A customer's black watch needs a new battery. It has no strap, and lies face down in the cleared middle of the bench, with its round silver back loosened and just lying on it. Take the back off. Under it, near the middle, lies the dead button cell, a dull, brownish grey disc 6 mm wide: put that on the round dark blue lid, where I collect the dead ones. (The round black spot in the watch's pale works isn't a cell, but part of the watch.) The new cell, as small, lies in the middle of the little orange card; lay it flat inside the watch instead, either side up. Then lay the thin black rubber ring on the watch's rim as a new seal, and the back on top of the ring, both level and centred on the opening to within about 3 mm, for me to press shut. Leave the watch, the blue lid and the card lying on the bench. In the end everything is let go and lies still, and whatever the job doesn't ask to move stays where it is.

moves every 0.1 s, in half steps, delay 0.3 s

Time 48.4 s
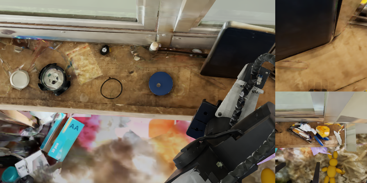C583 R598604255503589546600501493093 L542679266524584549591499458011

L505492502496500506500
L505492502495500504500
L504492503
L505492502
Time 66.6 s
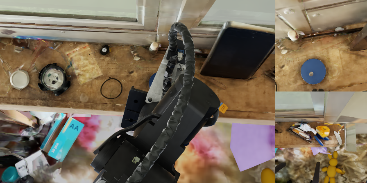C583 R598604255503589546600501493093 L513666272515584552597499474004

L437510503
L442510503499500503497
L436514501497500504497
L416514504496496502497
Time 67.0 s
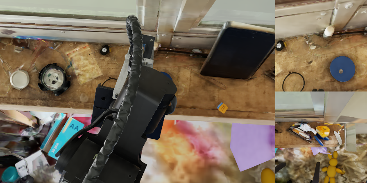C583 R598604255503589546600501493093 L501666273511585552598499481004

L438512500
L445512499498500501497
L440516499496500502497
L421516501496496502497
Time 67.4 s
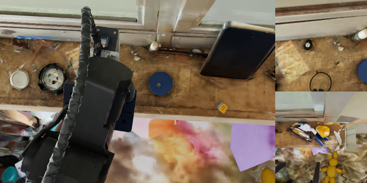C583 R598604255503589546600501493093 L490666275508584553599499487004

L420522504499494503497
L435526502499498503497
L451530499498500501497
L464528499
